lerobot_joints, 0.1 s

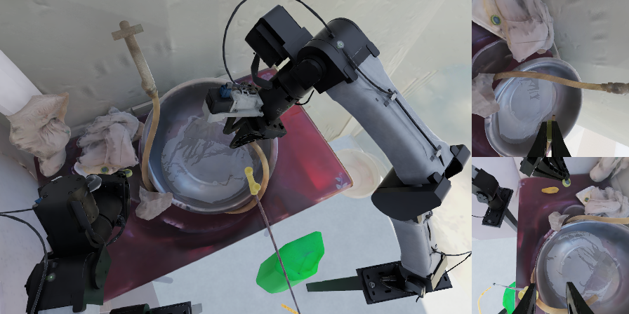R joints 38 128 153 -91 -38 -54, 300 58 289, -13 67 -73, 98 18 -1, 31. L joints -1 48 44 -31 4 -76, 288 291 215, 81 -9 -57, 54 -25 81, 7. Camera 36 98 771, 42 -7 -91, -17 -98 0
{"right_j1.pos": 38.3, "right_j2.pos": 128.0, "right_j3.pos": 152.8, "right_j4.pos": -91.3, "right_j5.pos": -37.7, "right_j6.pos": -54.1, "right_grip.pos": 34, "left_j1.pos": -1.3, "left_j2.pos": 48.0, "left_j3.pos": 43.8, "left_j4.pos": -31.0, "left_j5.pos": 4.1, "left_j6.pos": -76.4, "left_grip.pos": 7}

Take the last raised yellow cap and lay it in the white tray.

{"right_j1.pos": 38.0, "right_j2.pos": 128.9, "right_j3.pos": 153.0, "right_j4.pos": -91.3, "right_j5.pos": -37.7, "right_j6.pos": -54.1, "right_grip.pos": 33, "left_j1.pos": 3.7, "left_j2.pos": 56.1, "left_j3.pos": 35.3, "left_j4.pos": -18.7, "left_j5.pos": -6.8, "left_j6.pos": -84.3, "left_grip.pos": 1}
